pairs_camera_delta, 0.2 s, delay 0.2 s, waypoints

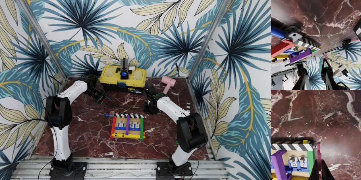R 88 152 903, -15 43 89, 98 19 8, 4. L -179 86 912, 72 52 46, 45 -85 27, 35. Camera 898, 2 -62 -79

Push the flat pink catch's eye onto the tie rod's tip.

R: position x=+26 y=+30 z=+12 rotation rx=-9.6 ry=+3.7 rz=-7.6 grip=-4 | L: position x=+0 y=+1 z=+0 rotation rx=-0.3 ry=-0.1 rz=+0.1 grip=+1
